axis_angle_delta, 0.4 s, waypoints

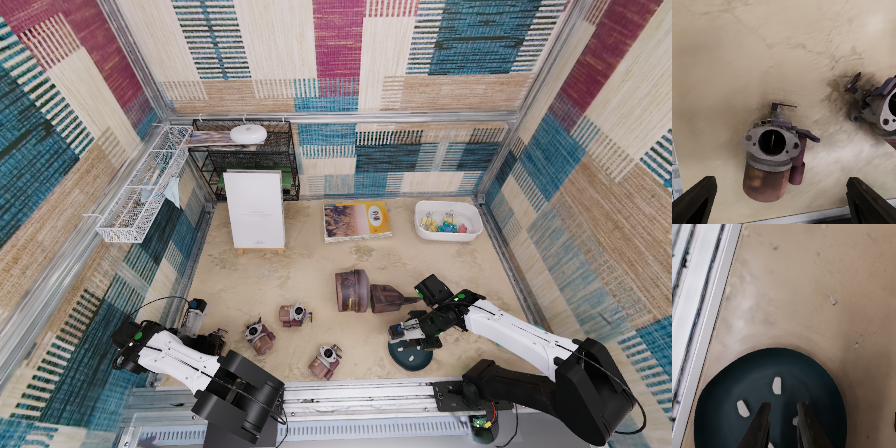R 129 -141 54, -11 48 -87, 98 22 0, 18. L 132 418 100, 41 -8 -91, -17 -98 1, 89. Camera -111 54 895, 63 -1 -78, -3 -100 -1

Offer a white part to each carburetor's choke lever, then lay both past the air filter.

right position: -0.3 -0.1 0.0; rotation: 0.07 0.99 0.14 0.4; gripper: 1.7
left position: 0.0 0.0 -0.2; rotation: -0.42 0.37 -0.83 0.8
